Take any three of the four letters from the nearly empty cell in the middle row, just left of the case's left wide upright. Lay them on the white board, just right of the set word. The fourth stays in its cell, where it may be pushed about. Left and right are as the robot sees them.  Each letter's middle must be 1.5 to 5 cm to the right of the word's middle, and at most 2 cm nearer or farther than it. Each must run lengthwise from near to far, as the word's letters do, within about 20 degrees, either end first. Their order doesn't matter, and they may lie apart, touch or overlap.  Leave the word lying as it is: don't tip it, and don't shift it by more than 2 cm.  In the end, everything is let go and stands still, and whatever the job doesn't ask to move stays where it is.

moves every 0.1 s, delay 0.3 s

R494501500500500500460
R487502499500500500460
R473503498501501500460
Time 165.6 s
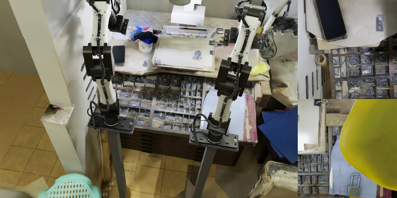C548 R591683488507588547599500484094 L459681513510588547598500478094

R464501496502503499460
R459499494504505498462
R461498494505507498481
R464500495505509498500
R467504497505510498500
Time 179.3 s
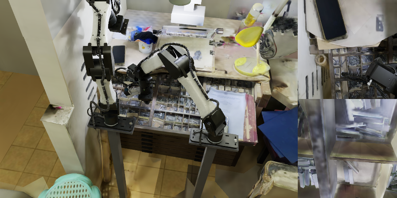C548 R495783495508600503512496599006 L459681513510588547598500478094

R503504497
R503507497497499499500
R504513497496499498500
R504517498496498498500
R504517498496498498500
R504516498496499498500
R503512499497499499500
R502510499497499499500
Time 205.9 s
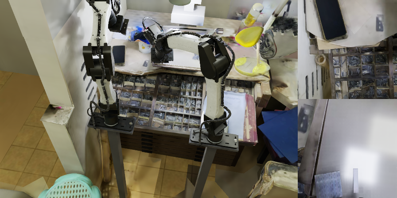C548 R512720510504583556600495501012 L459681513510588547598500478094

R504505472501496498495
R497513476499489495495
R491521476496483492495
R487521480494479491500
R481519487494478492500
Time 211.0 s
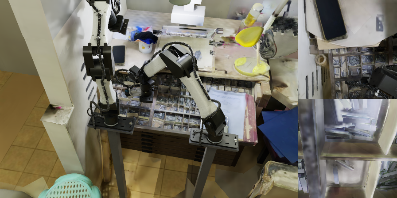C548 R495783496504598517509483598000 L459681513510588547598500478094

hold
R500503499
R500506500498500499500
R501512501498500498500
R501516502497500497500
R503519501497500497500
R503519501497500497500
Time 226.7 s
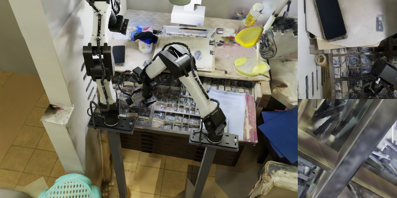C548 R492790497492599508460489591017 L459681513510588547598500478094

R499504502500499500500
R498505502
R498505502
R500500500
R500500500500500500500
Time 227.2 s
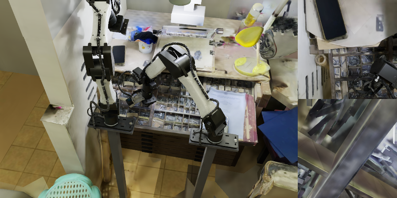C548 R493791497493599508459490591017 L459681513510588547598500478094

hold
hold
R498499500
R496498501
R496499501
R497499500
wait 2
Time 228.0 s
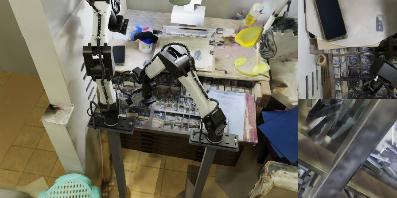C548 R492791498493600507459491591016 L459681513510588547598500478094

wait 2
R499503500
R499505500
R499507501
R499507501
R498507501
R498508501
R498509502501501500495
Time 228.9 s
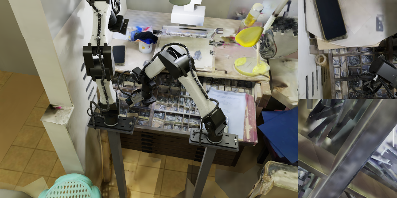C548 R492791497493600506459492591016 L459681513510588547598500478094

R499509502501501500495
R499508502
R499506501
R499507501
R499507501
R499508502
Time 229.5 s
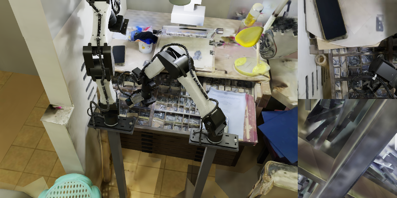C548 R492792497493600506459492591012 L459681513510588547598500478094

R500508501501501499500
R499508501
R500508501
R500508502
R500508502
R500508502
R500508502
R500508502
R500508501
R500508502501501500495
R500508502501501500495
R500508501501501500495
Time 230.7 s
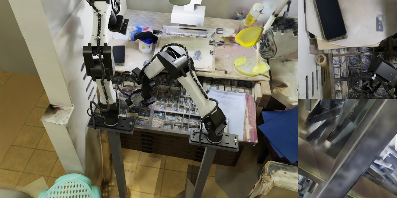C548 R492792497494600505459493591012 L459681513510588547598500478094

R500508499501501500495
R500508499
R501508499
R501508499501501500508
R501508499
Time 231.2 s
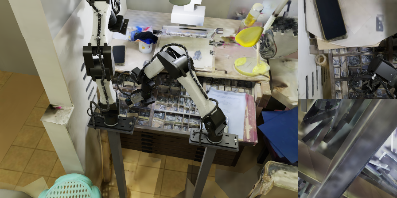C548 R492792498494600506459492591005 L459681513510588547598500478094

R501508499
R502508498
R502508498
R502508498
R502508498
R502508498
R502508498
R500496499502501501500
R498484499503501502500
R499476496504501503500
R501467493505501504500
R499451491512501505500
R493439490518502506500
R494434490518509505500
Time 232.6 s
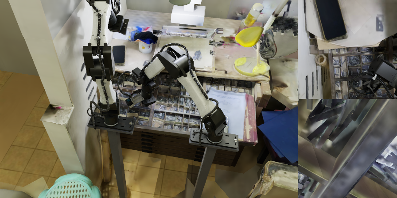C548 R494791496494600505459493591005 L459681513510588547598500478094

R497436490515517505500
R505446494509525503500
R516455494504530501500
R520462492500531499500
R520463491499531499500
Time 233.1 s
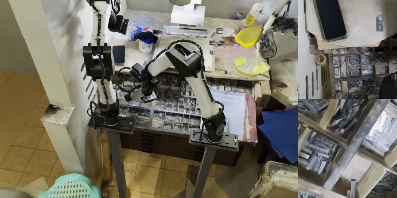C548 R492771491490597520468478592005 L459681513510588547598500478094

R518461493499531500500
R515457496501531502500
R514455499502531504500
R515456499503532505500
R515457500504532506500
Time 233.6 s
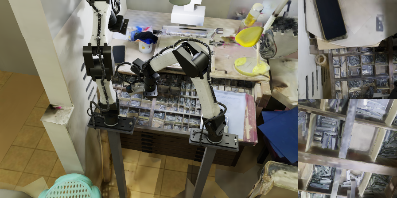C548 R498762487499599516501484599005 L459681513510588547598500478094

R516458502504532506500
R517458504505532507500
R517458506506532508500
R516458506507532508500
R516459506508531509500
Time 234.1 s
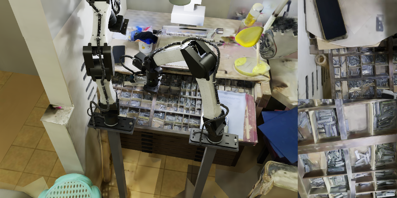C548 R502752486500599516535485593005 L459681513510588547598500478094

R516460506509531509500
R516460507510531509500
R518461507510531509500
R519463507510531508500
R519464508511531508500
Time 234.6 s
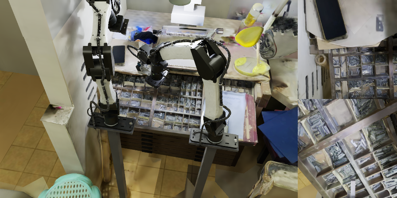C548 R506741486497598520565486575005 L459681513510588547598500478094

R519464509511531508500
R519463510512532509500
R519462511512532509500
R518460513514532510500
R517459515514531510500
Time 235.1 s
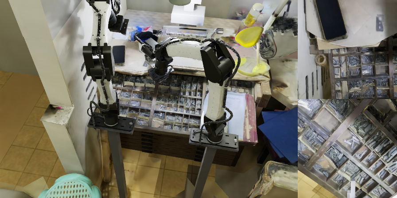C548 R511732487497596527586489549005 L459681513510588547598500478094

R516458518516531510500
R515458521517531510500
R509464532519525508500
R505470540520519507500
R503475543520514505500
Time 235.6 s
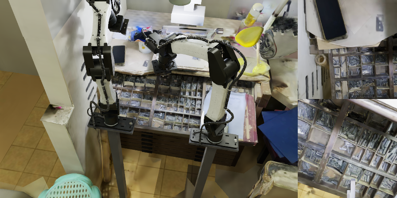C548 R514724491500593536598494517005 L459681513510588547598500478094

R502484542518510504500
R502490539515507503500
R504492536513505502500
R504491532512504502500
R503491528512502501500
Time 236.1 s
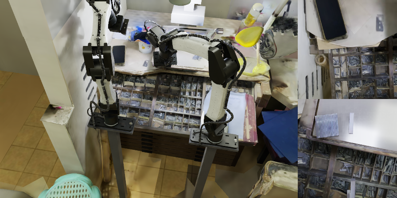C548 R515720500502588547600496503005 L459681513510588547598500478094

R501490523511502501500
R502491521510502500500
R504493520509502500500
R505494521509502500500
R505493521509502500500
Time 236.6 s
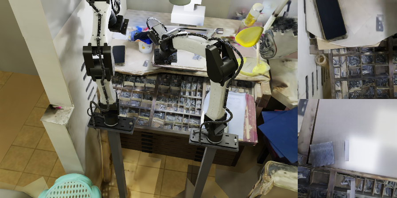C548 R516721506501586551600498501005 L459681513510588547598500478094

R504493518509502500500
R503493515508501500500
R503492513508501500500
R503493512507502500500
R503493511507502500500
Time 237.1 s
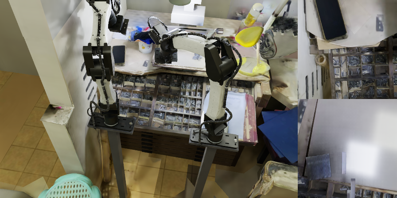C548 R516721509501585552600498500005 L459681513510588547598500478094

R503493510507502500500
R503493510507502500500
R503493510507502500500
R503493510507502500500
R503493510507502500500
R503494509506502500500
R504496506504502499500
R503496503
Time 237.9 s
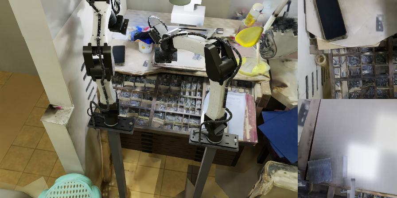C548 R516721511501584554600499500005 L459681513510588547598500478094

R502497501
R501497501
R501497501
R501498501
R501498501
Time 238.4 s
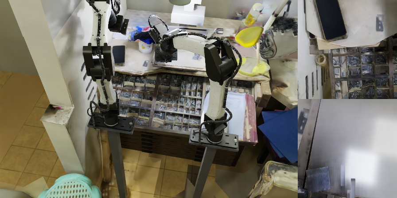C548 R517720512503583556600498499005 L459681513510588547598500478094

R501498501
R501498500
R501497501
R501498500
R501498500
R501498500
R501498500
R501498500
R501500502
R502503503
R503505504
R503508505
R502508505
R501509505
R500510504
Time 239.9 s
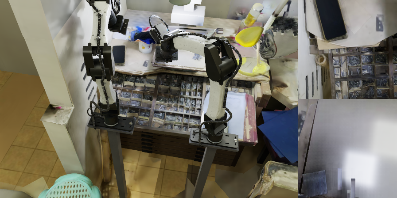C548 R518721513503582557600497498005 L459681513510588547598500478094

R499512503
R498512502
R497512501
R497512501
R498511500
